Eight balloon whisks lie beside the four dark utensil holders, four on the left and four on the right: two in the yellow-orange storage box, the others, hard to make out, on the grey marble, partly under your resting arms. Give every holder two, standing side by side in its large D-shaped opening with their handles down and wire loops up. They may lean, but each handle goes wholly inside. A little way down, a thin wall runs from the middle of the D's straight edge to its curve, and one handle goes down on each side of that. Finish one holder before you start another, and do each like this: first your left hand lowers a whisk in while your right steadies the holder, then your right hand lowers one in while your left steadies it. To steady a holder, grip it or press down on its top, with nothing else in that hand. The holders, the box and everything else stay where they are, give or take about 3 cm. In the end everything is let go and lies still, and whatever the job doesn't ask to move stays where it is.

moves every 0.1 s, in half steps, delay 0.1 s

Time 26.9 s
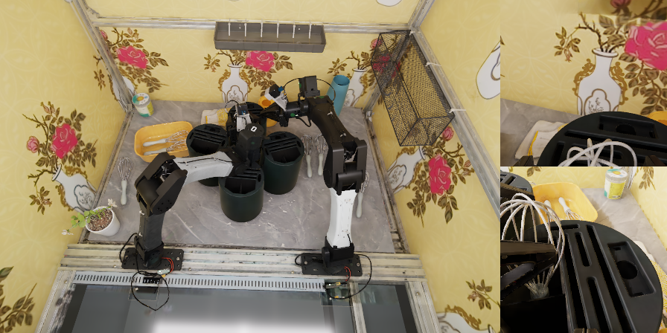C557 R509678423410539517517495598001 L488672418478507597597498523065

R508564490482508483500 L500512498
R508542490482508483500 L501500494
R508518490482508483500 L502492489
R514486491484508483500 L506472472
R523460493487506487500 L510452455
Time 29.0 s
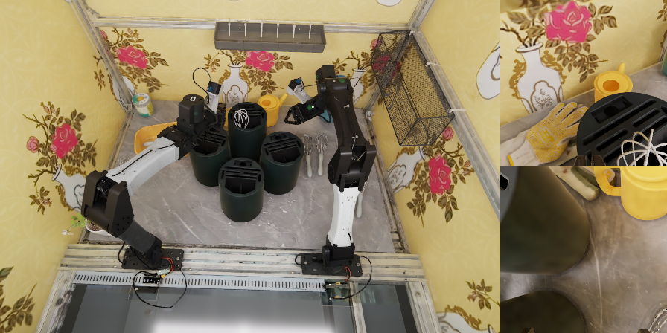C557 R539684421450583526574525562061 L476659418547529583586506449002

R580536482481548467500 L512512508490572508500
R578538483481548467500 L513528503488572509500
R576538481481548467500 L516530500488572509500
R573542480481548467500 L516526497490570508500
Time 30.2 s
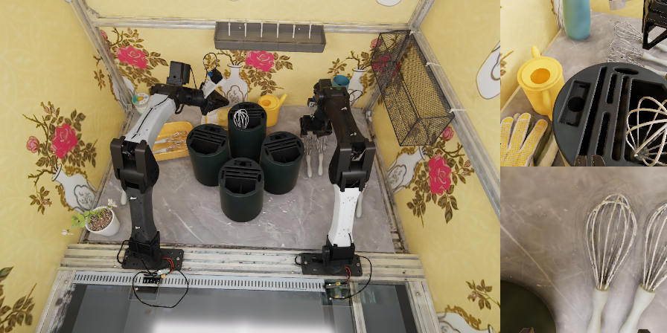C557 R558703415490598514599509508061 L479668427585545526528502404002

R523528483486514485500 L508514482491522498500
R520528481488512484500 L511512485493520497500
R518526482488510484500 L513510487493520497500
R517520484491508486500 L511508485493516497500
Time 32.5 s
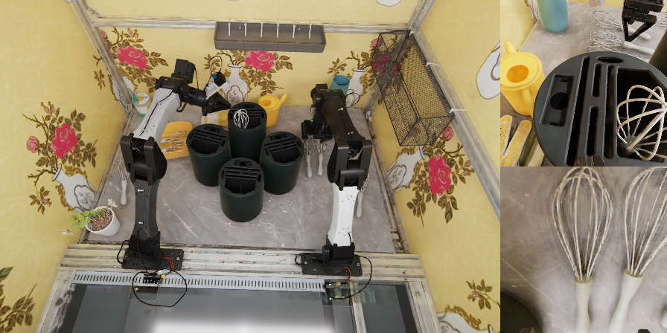C557 R562707413500600507600500499061 L481671426586548514517499401002

L503498493497504495500
L503498493497506495500
L503498493497504495500
L503498493499504494500
L503498493497504495500
L503498493497504495500
L501494494499504494500
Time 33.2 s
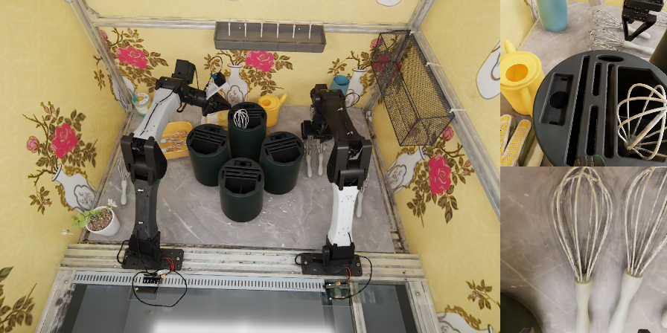C557 R562707413500600507600500499061 L481672426586548514517499401002

L501494494499504494500
R500518508496498501500 L503494493499504494500
R498534519492498502500 L503494493499506494500
R496554529490498500500 L503494493499504494500
R496560538492498502500 L503494493499504494500
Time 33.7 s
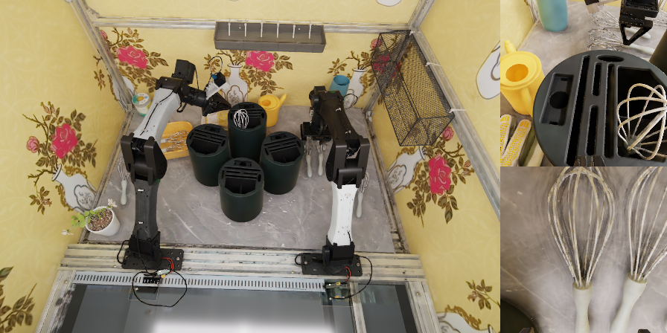C557 R562712414501600503600499499061 L481672426586548514517499401002

R497560531 L503494493499504494500
R498560529 L503494493499504494500
R499552531505498503500 L501494494497504495500
R498552539507498503500 L503494493499504494500
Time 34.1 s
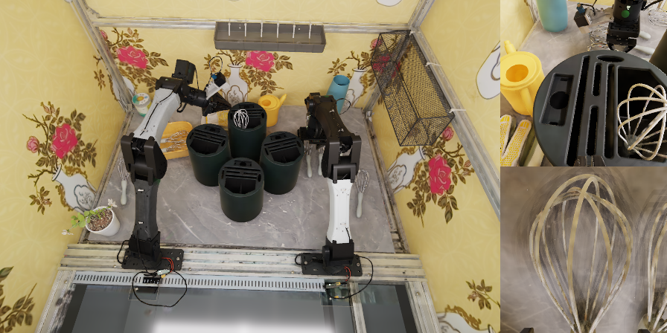C557 R562723416501600497600499499061 L481672426586548514517499401002

R499544543507498503500 L503494493499504494500
R498530548509498502500 L503496493499504496500
R500508545511498504500 L501494496
R500504537511498502500 L501494496
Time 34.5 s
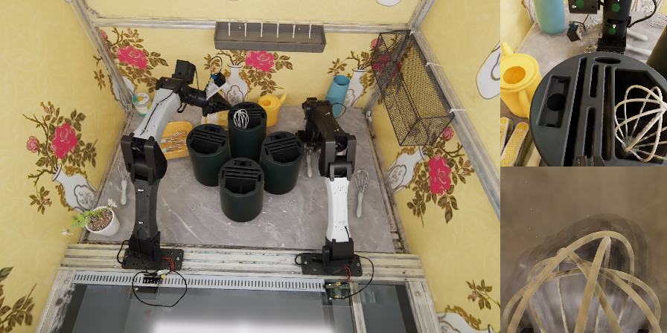C557 R561733420501600496600499499061 L481672426587547513516498401002

R500510520507498503500 L501494496
R501516516 L503494495
R501520516 L503494495
R501526516 L501494496
R501526514505498503460 L501494496
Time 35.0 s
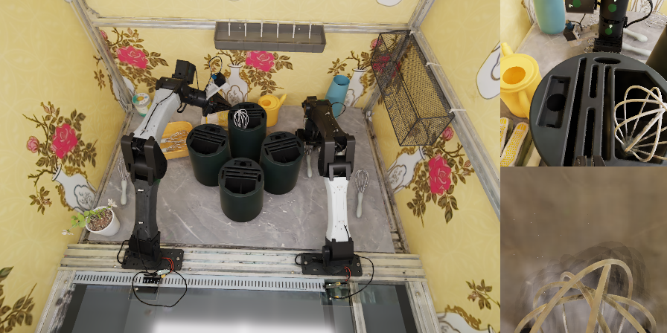C557 R561733422501600498600499499061 L481672426587547513516498401002

R501526514505498503460 L501494496
R505526511502498500460 L501494496
R505526511502498500460 L501494496
R505526511502498500460 L501494496
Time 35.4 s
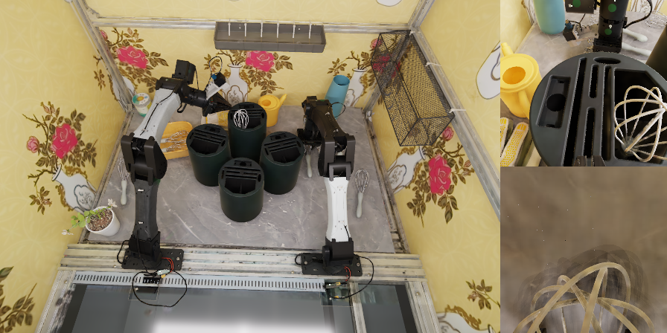C557 R561733422500600498600500499045 L481672426587547513516498401002

R505528511 L503494495
R505502511504498501490 L501494496
R505476511 L501494496
R505446513508498500490 L501494496
R505418513515498501490 L501494496
R506418511515498501490 L501494496
R507402505519496502490 L505498495
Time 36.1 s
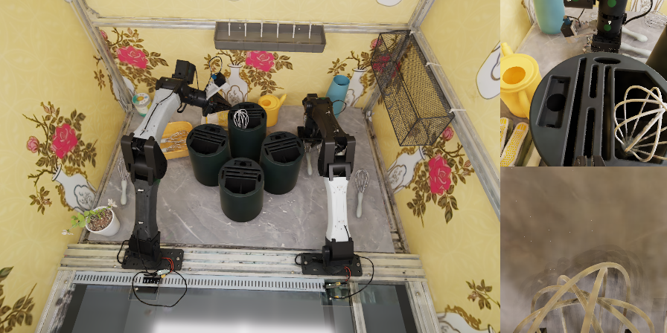C557 R561730423500600500600500499045 L481672426587547513516498401002

R508374507526492505490 L507502496
R508354510532490505490 L510506498
R508348507535486509490 L508508500
R509358502535484511490 L508512500
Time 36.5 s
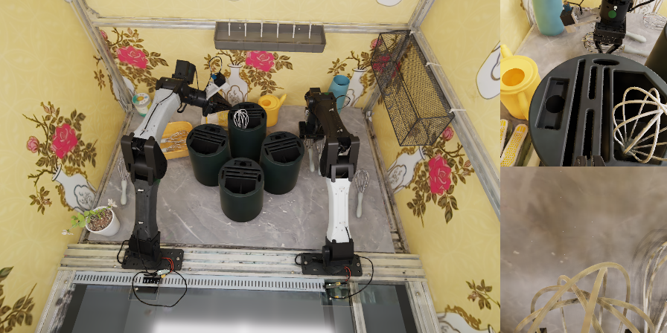C557 R561719424500600507600500502045 L481672426588547513515498401002

R513368495534482513490 L510512500
R512370497536480515490 L512510497
R507366503540480516490 L512506497
R501362504543478517490 L512504497
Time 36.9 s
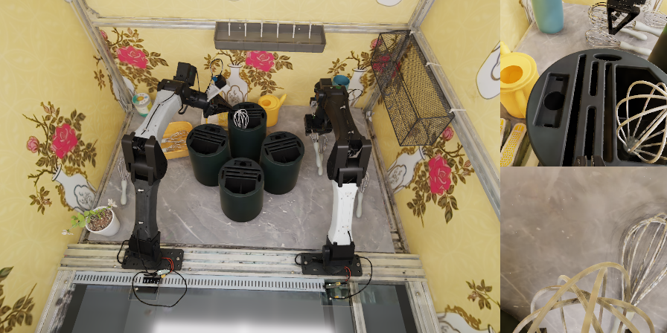C557 R563704421495598517600504508045 L482674426588547512515498401002

R495390507536482513490 L510500498
R493388506536480515490 L510500498
R492388502538480514490 L509500496
R493372497540478516490 L507500496
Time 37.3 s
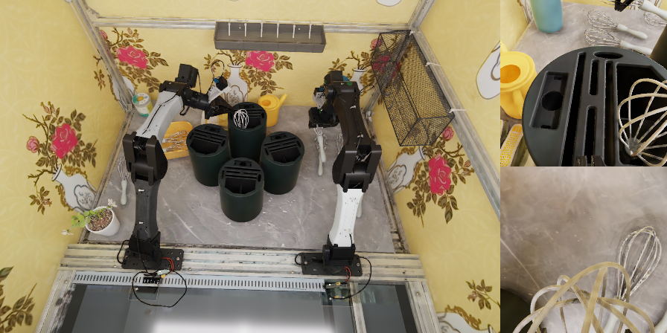C557 R563693421487595527598508516045 L483676426588547512514498401002

R496384499538482514490 L507496496
R492376500540480514490 L505492497
R486370501542478515490 L507492496
R483358498547476516490 L507496494
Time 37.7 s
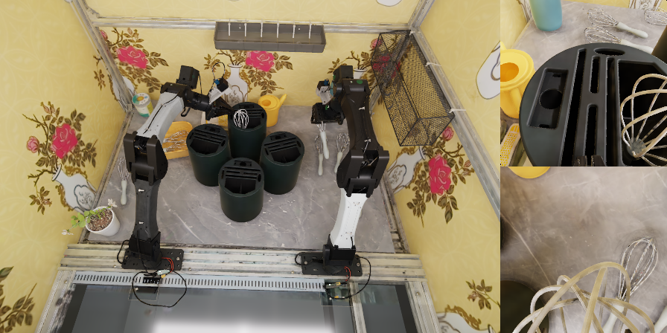C557 R563683419480592535596512523045 L483678426588546511514498401002

R487370499542482513490 L507492494
R482362494544480513490 L505494495
R476358493546478514490 L505496493
R473352490547476516490 L505500493
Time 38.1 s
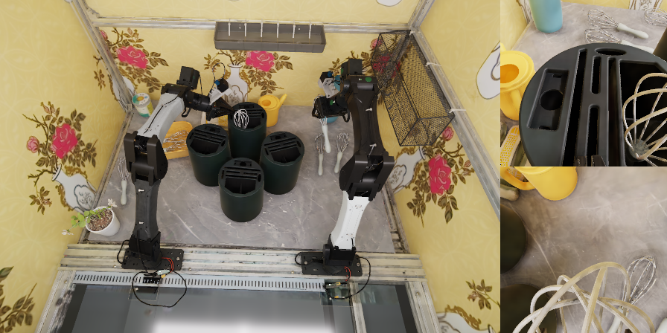C557 R561672419472586543594514532045 L484678427588545512514498401002

R479374488540480514490 L503500493
R473370488542480513490 L503502493
R466370483542478515490 L503506493
R459360482545476517490 L502508491
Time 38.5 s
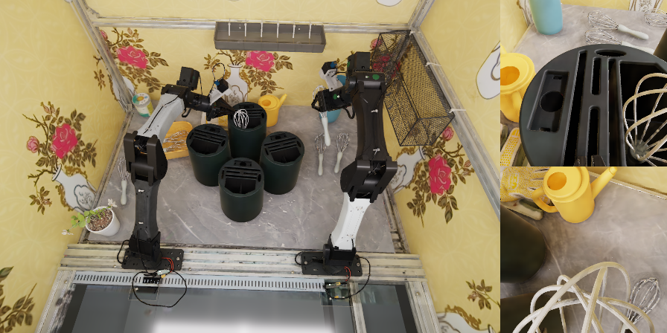C557 R558661419464578550590516540045 L484678427589545512513499401002

R447352481549472518490 L502512491497496503500
R436350479551472519490 L502514491495496503500
R434360478549472520490 L502518491493496504500
R422366482550470522490 L502520491493498506500
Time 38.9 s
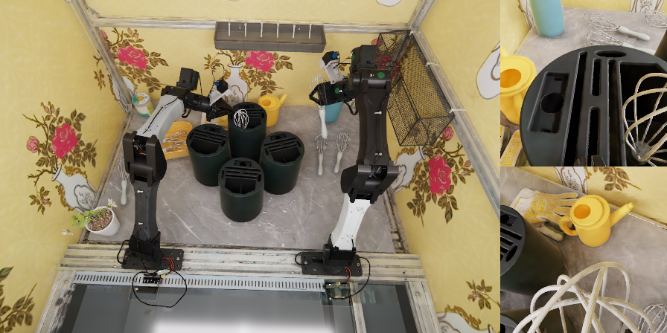C557 R554651419455570556586517548045 L484678427589544513513501401002

R413370488550470522490 L500524492491498506500
R410374491548472524490 L500526492491496506500
R406386492546472525490 L500528492491496506500
R406392490547472527490 L500532492491496506500
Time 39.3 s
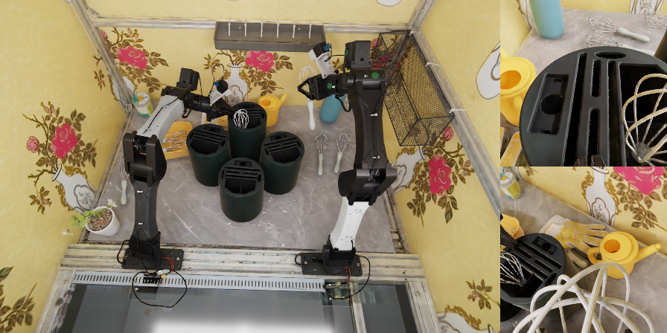C557 R540641419442557558577517561045 L484678427590543513513502401002

R406394490547474527490 L500534492490496508500
R432398490544480521490 L498534492490496508500
R433396492546480523490 L498538492488496509500
R426400492546478525490 L498542492488496509500
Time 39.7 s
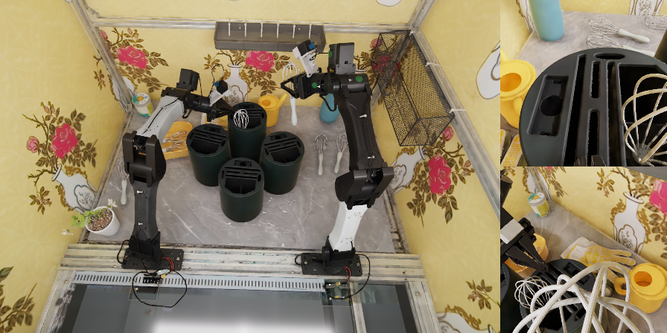C557 R527638420431546556569518570045 L484678427590542513513503401002

R416404490546476525490 L498544492488496509500
R403406489547474527490 L498546492488494509500
R412406489547474528490 L496550493486494511500
R428412491545478527490 L496552493486494511500
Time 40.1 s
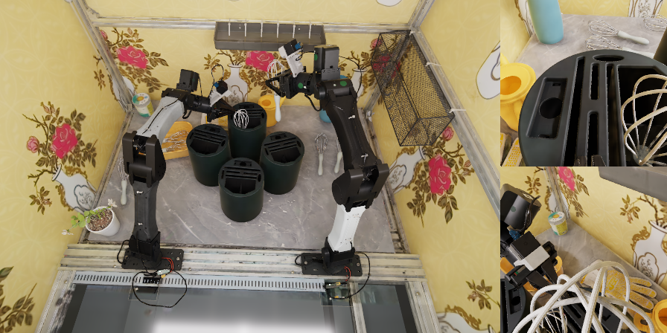C557 R513637421423535553561517578045 L485678427591540513512504401002

R457412489540484522490 L496552493484494512500
R465416489539486520490 L496554493484494512500
R469428488536486517490 L496558493483494514500
R466440487532486515490 L496560493483492514500
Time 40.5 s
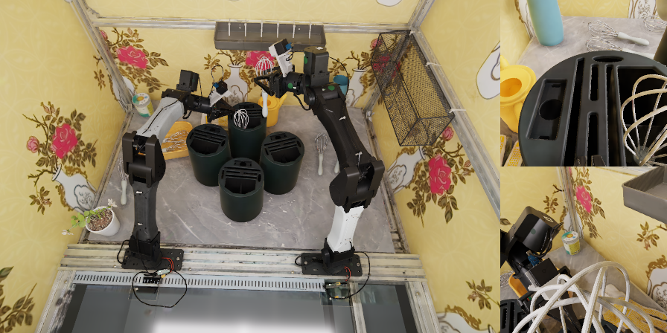C557 R505635422417525550555514583045 L485678427591539513512505401002

R468442487530488514490 L494560493483492514500
R475442489527490512490 L494562493483492514500
R485452489523492511490 L494562493481492515500
R494462491521494510490 L494562493481492515500
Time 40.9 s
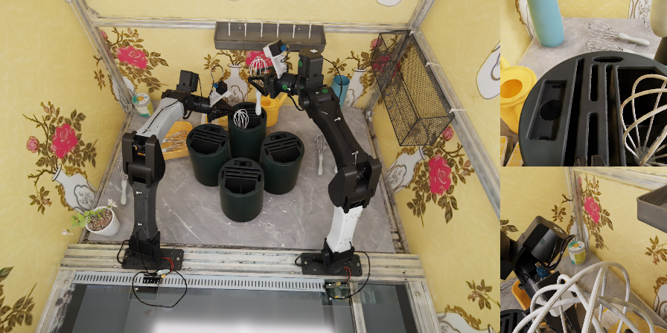C557 R500633422415519549551511585045 L485678427591539513511506401002

R498472490518494508490 L494562493481492515500
R499470488518494508490 L494562493481492515500
R501456485522494507490 L494562493481492515500
R500444484522494507490 L494562493479492515500
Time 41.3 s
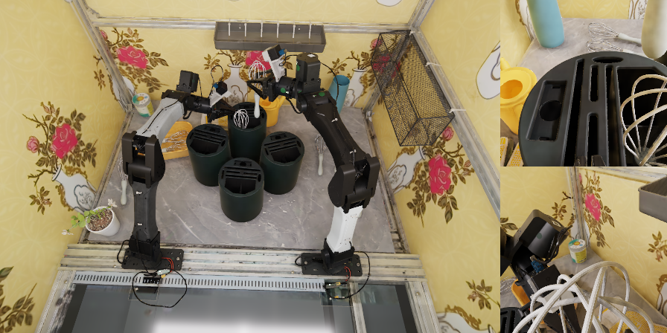C557 R500638423414519548551513585045 L485678427591539513511506401002

R502436481524496507490 L494562493479492515500
R502436481522496507490 L494560493479492515500
R502436481522496507490 L494562493479492515500
R502436481522496507490 L494562493479492515500
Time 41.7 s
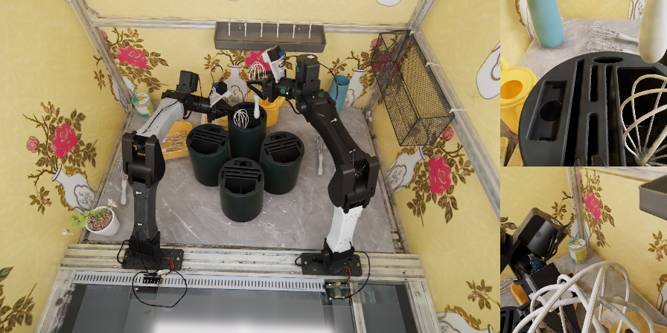C557 R499639423414519548550513585045 L485678427591539513511506401002

R502438481522496507490 L494562493479492515500
R502438481522496507490 L494562493479492515500
R502438481522496507490 L494562493479492515500
R504438481520496508490 L494560493479492515500
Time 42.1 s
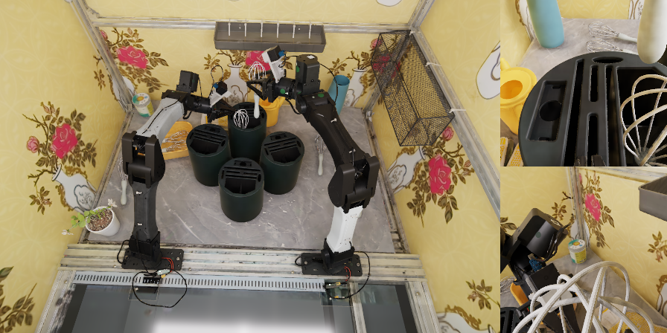C557 R499639423414519548550512585045 L485678427591539513511506401002

R504438481520496506490 L494562493479492515500
R502438481520496506490 L494562493479492515500
R504438481520496506490 L494562493479492515500
R504438481520496506490 L494562493479492515500
R504438481520496506490 L494562493479492515500
R504438481520496506490 L494562493479492515500
R504438481520496506490 L494562493479492515500
R504438481520496506490 L494562493479492515500
R504442483520496506490 L494562493479492515500
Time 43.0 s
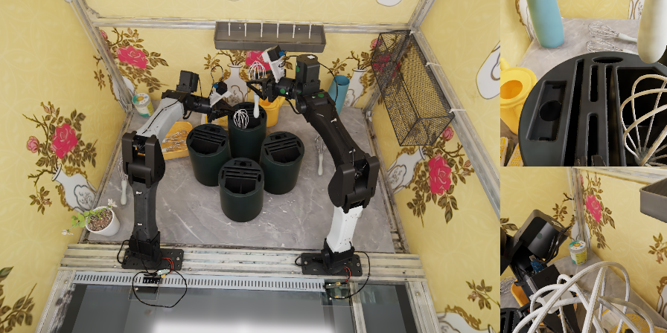C557 R499638423414517548550512586045 L485678427591539513511506401002

R503450485515498505490 L494562493479492515500
R502464489513498503490 L494562493479492515500
R503472493509500502490 L494562493479492515500
R503474495509500502490 L494562493479492515500
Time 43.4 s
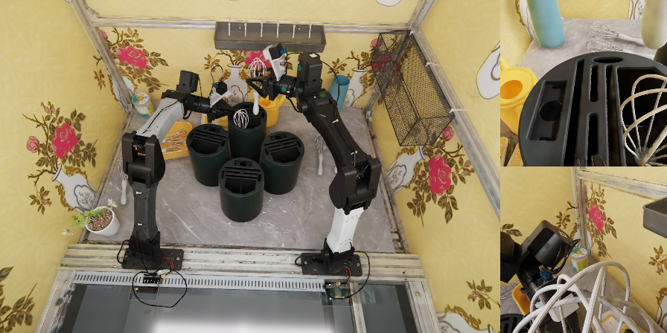C557 R499634422413514547549509587045 L485678427591539513511506401002

R503476495509500502490 L494562493479492515500
R503476495507500503490 L494562493479492515500
R503476495507500503490 L494558493481492515500
R503478495506500501490 L494558493481492515500
R503478495506500501490 L494558493481492515500
R498484492507500503490 L494558493481492515500
R494492489506500501490 L496558493481492515500
